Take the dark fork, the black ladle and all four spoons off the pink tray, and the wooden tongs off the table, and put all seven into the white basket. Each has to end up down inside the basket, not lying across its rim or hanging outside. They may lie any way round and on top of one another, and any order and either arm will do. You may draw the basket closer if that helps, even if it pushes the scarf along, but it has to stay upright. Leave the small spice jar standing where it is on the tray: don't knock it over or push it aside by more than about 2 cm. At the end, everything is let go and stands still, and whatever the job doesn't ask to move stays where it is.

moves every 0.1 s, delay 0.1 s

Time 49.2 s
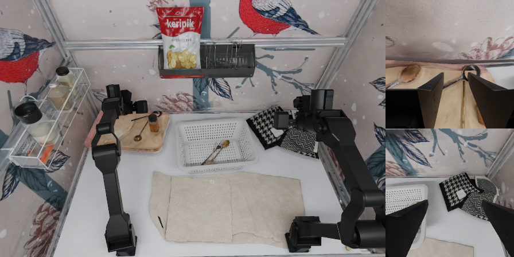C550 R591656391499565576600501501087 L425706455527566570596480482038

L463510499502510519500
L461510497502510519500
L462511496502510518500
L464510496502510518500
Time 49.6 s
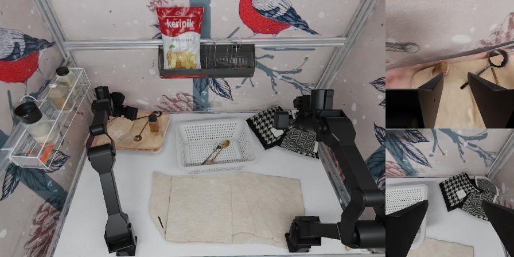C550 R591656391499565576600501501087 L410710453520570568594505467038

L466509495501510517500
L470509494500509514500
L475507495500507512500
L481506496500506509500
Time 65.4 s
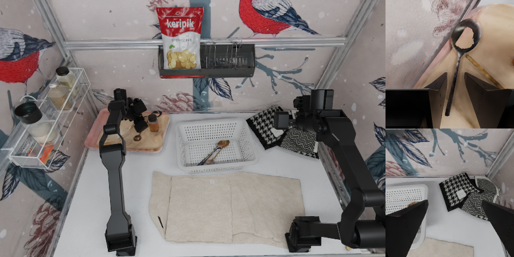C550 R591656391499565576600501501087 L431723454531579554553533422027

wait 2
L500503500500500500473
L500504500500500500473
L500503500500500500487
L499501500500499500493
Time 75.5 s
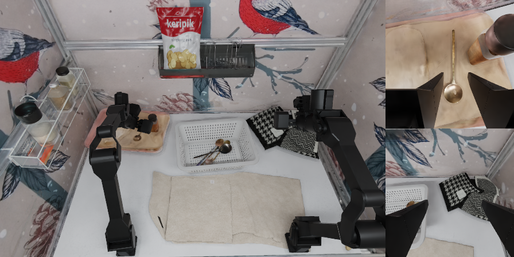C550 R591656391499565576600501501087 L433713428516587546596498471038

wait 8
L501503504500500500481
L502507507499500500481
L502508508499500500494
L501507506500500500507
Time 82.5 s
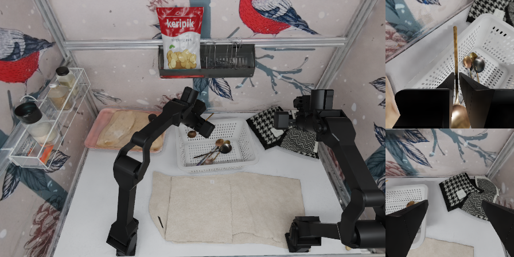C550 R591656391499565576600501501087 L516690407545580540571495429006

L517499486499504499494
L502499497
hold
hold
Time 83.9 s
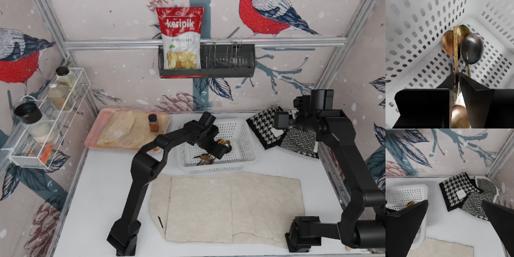C550 R591656391499565576600501501087 L523721401540588527573486433006

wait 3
L500500501500500501522
L501498501500500501522
L502492500501500503519
L503488500501501505500
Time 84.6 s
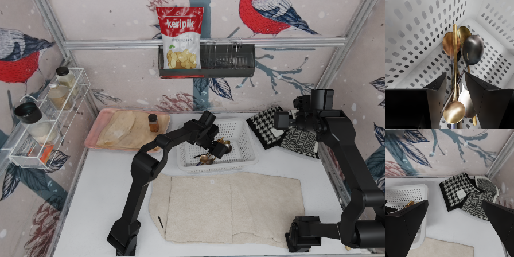C550 R591656391499565576600501501087 L523720402539588527574488433029

L503487500502501507500
L502487501502501506500
L500493501501500504500
L500498501
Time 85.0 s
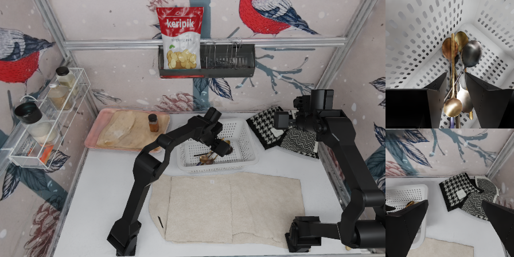C550 R591656391499565576600501501087 L524715402532590529573495432028

hold
hold
hold
hold
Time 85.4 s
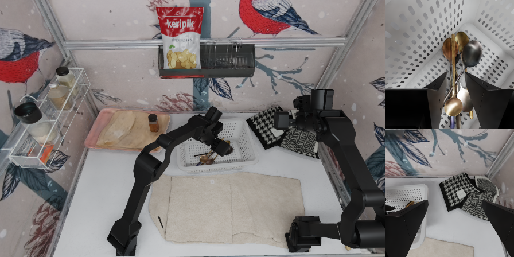C550 R591656391499565576600501501087 L524715402532590528573495432028

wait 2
L495496502500499500500
L482484507502495499500
L465469513504491497500
L446455515506487496500
L431445515508483496500
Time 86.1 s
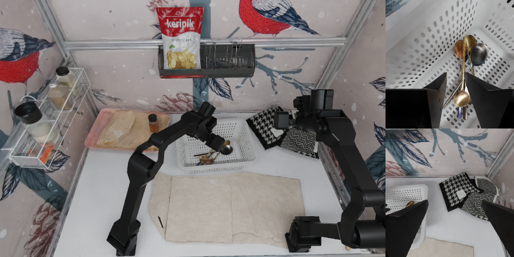C550 R591656391499565576600501501087 L508701407531587538582496442028

L419440509510481496500
L412439499511479496500
L408441489512478496500
L411446479512478496500
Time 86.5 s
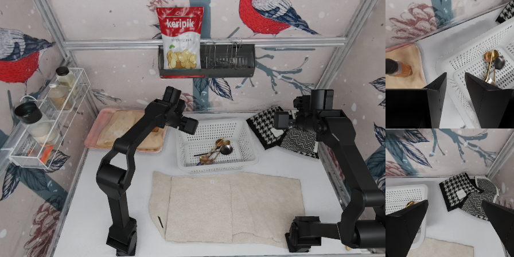C550 R591656391499565576600501501087 L477679408522579557594499465028

L417453471511478497500
L426460465511479498500
L439469464510482499500
L451478467508485500500
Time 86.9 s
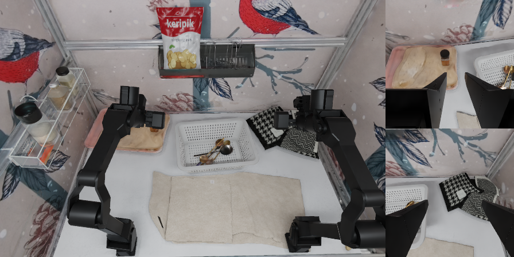C550 R591656391499565576600501501087 L445660394504567574600499495028

L466485473506489500500
L480492483503493500500
L492497493
L499500498
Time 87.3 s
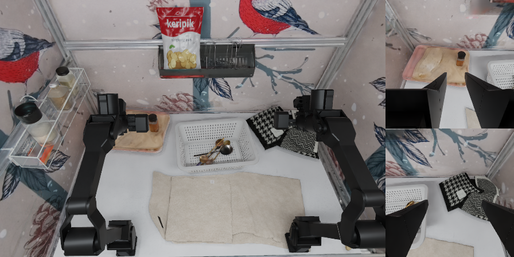C550 R591656391499565576600501501087 L438657388498564577600500503028

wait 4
R502501500
R509504498499501499500
R519510495497503497500
R529514492495505496500
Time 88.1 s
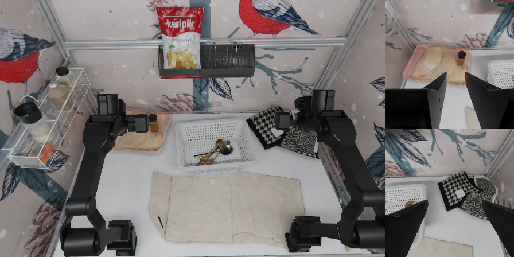C550 R595658391501566575600499499087 L438657388498564577600500503028

R537519488493506496500
R542523483492507495500
R547526477491507495500
R550529470490508496500
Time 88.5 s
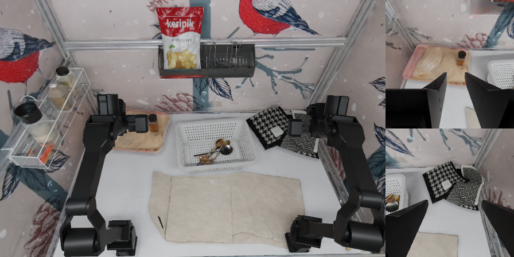C550 R612666384513573567599492490087 L438657388498564577600500503028

R551530464489509497500
R549531458489509497500
R546532452489509499500
R541533446489510501500
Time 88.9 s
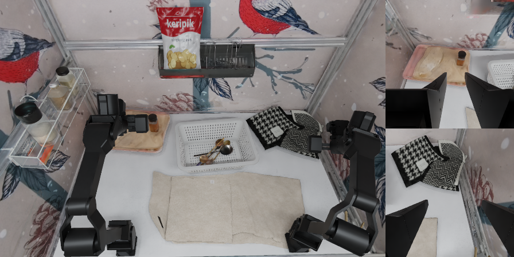C550 R634680365523583551597487478087 L438657388498564577600500503028

R535533443489510502500
R528533440490509503500
R520532440491509504500
R513530440492510506500
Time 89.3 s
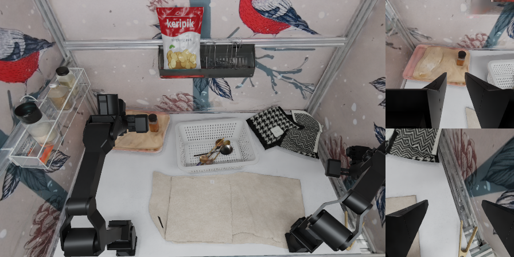C550 R645692341525590537593488467087 L438657388498564577600500503028

R506528444494509506500
R499526447496508506500
R494525453497508506500
R490522458498508506500
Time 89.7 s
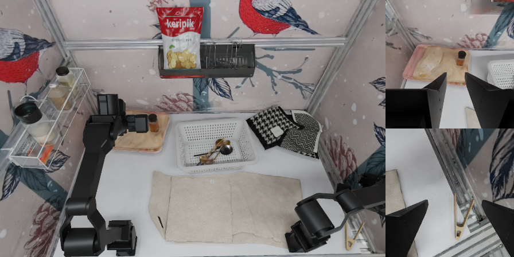C550 R644702321521593529589494456087 L438657388498564577600500503028

R487520464499508506500
R486517470501507505500
R486515475501506504500
R487512481501505504500
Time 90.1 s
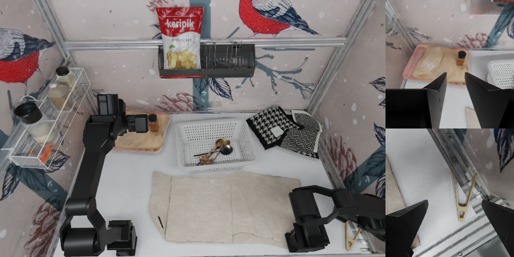C550 R640708310518594529585500448087 L438657388498564577600500503028

R489509486501503503500
R492507490501503502500
R495504495
R498501499
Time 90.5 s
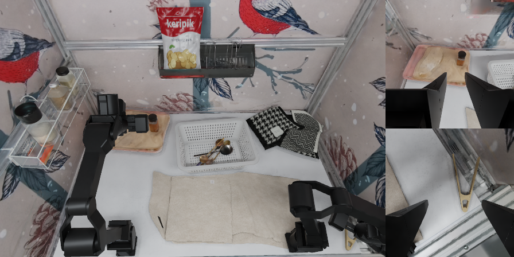C550 R637711306516594529583503445087 L438657388498564577600500503028

hold
hold
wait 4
R504505499501501500463
R508510498501501500463
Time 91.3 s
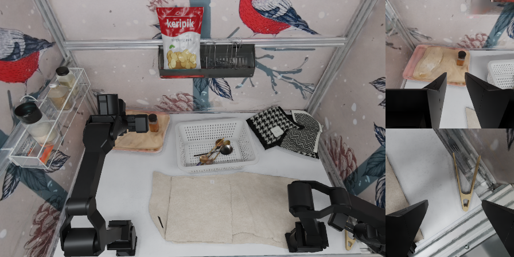C550 R637711306516594529583503445072 L438657388498564577600500503028

R509512498500501500478
R507509498
R506508498500500500506
R507509498
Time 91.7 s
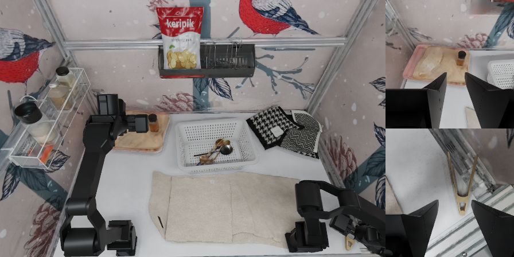C550 R640715305516594530582503443050 L438657388498564577600500503028

R507509499
R506508499499501500500
R505507499
R503505500
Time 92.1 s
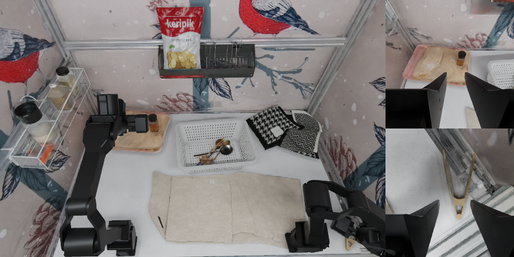C550 R642718305517594529582503443050 L438657388498564577600500503028

R502505499
R503505499
R502507499
R502505499
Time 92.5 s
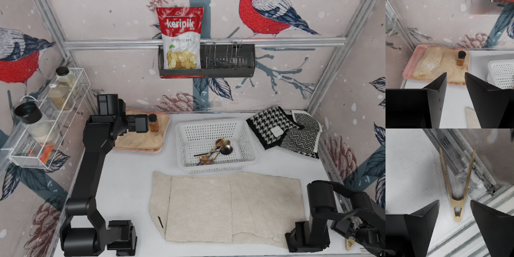C550 R643720305517594529582503443050 L438657388498564577600500503028

R501505499
R501505500
R502505499
R501505500
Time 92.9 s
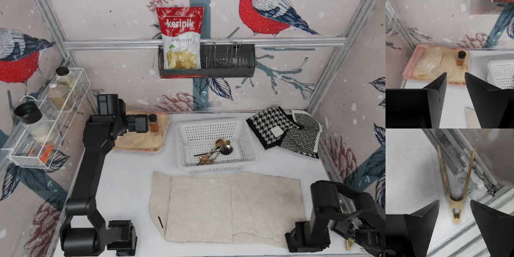C550 R644723305517594529582503443050 L438657388498564577600500503028

R502504499
R501504499
R501504500
R500504500
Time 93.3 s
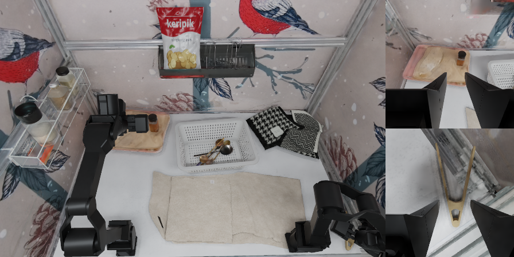C550 R644724304517594529582503443050 L438657388498564577600500503028

R500505500
R500505500
R500504500
R500502499
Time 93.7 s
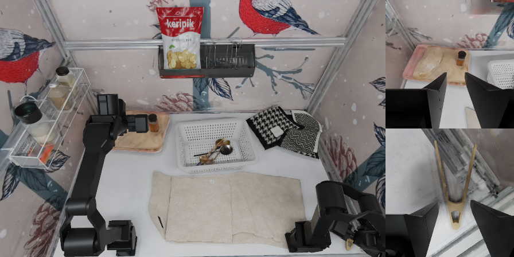C550 R644726305517594529582503443050 L438657388498564577600500503028

hold
hold
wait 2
R500500500500500500460
R500500500500501500460
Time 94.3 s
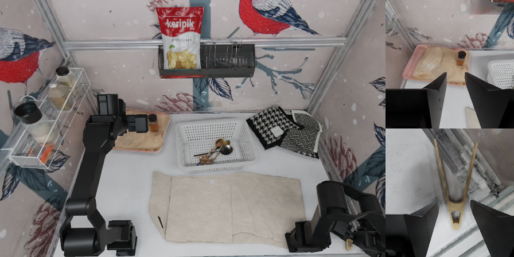C550 R644726304517594529582503443035 L438657388498564577600500503028

R500500500500500500465
R500501500500500500475
R500500500500500499475
R499500500500500500475
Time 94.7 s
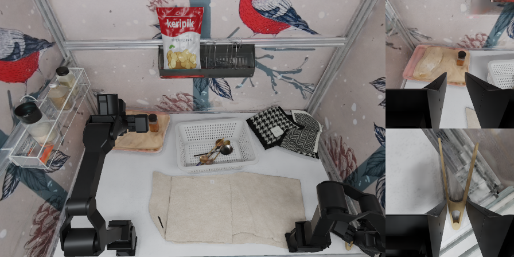C550 R644726304517594529582503443025 L438657388498564577600500503028

R500497500
R500493500
R499490504497501501490
R498489507494501501490
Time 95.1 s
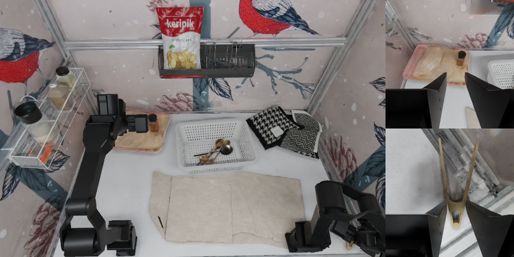C550 R644724305516595528582503443025 L438657388498564577600500503028

R499490508494501501490
R497491506494502500490
R497488507493502499490
R497488507493502499490
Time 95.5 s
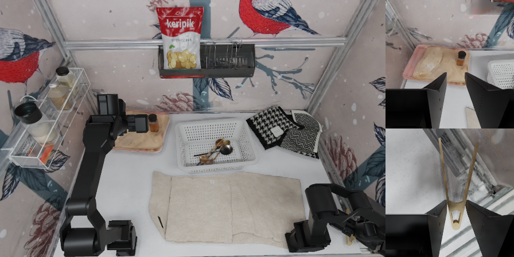C550 R643720308516597518581498442025 L438657388498564577600500503028

R499493504496501500490
hold
hold
hold
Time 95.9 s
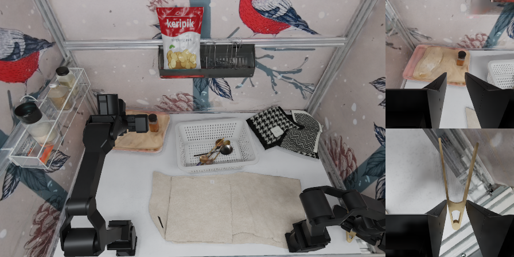C550 R643718309516598514580495441025 L438657388498564577600500503028

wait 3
R500499501
R501497505500498500490
R503495511500494500490
R504492517499491500490
R503489522499488500490
R503487527499486501490
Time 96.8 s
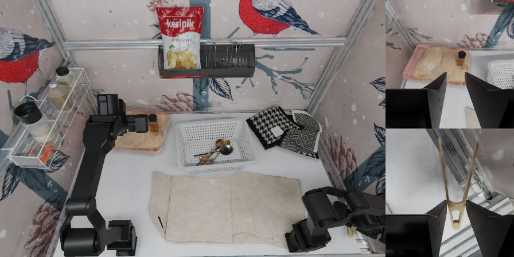C550 R644714316514598515588495453025 L438657388498564577600500503028

R502485533499484501490
R499483538499482501490
R495483542499480501490
R491481546498479501490
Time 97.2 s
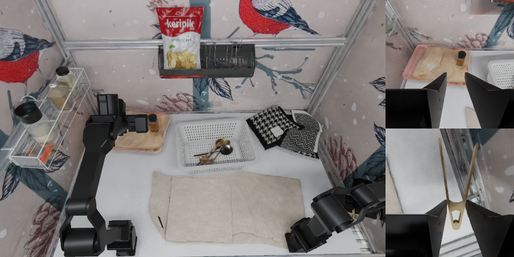C550 R643707332509598517597495478025 L438657388498564577600500503028

R486480549498477500490
R480479551498476500490
R474480552498475500490
R466479551498475501490
